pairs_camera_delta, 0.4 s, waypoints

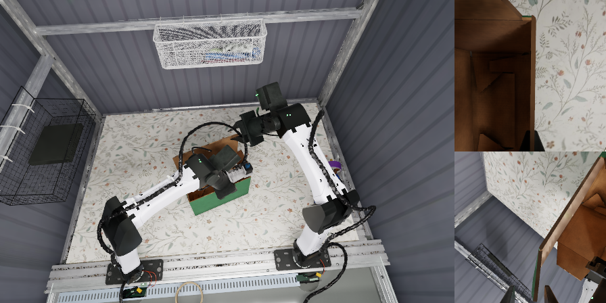R 18 -56 779, -71 17 68, 34 93 11, 24. L 7 131 863, 33 36 87, 40 79 -47, 2. Camera 962, -1 -51 -86

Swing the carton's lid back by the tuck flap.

R: position x=-6 y=+4 z=+19 rotation rx=-2.0 ry=+0.4 rz=+0.1 grip=-1 | L: position x=+3 y=+0 z=+1 rotation rx=+0.1 ry=+0.6 rz=-0.2 grip=-2
